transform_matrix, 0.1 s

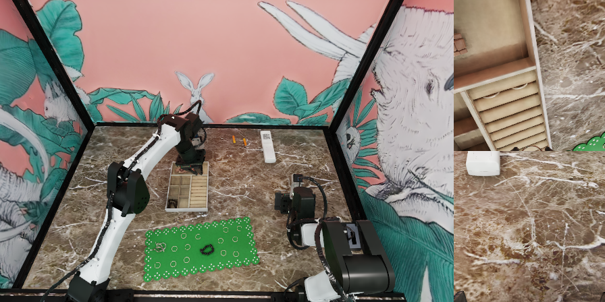R 356 -312 57, 83 -10 -55, -7 -99 8, 91. L 427 40 88, -10 -29 -95, -11 -95 30, 18. Camera -111 -60 884, 63 -1 -78, 1 -100 2
right matrix: 0.555 -0.068 0.829 0.356 0.030 -0.994 -0.102 -0.312 0.831 0.081 -0.550 0.057; gripper: 0.091
left matrix: 0.989 -0.110 -0.101 0.427 -0.135 -0.947 -0.290 0.040 -0.064 0.300 -0.952 0.088; gripper: 0.018

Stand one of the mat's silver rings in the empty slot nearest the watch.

right matrix: 0.555 -0.068 0.829 0.356 0.030 -0.994 -0.102 -0.312 0.832 0.081 -0.549 0.057
left matrix: 0.989 -0.084 -0.125 0.430 -0.114 -0.959 -0.260 0.048 -0.098 0.272 -0.957 0.072; gripper: 0.014
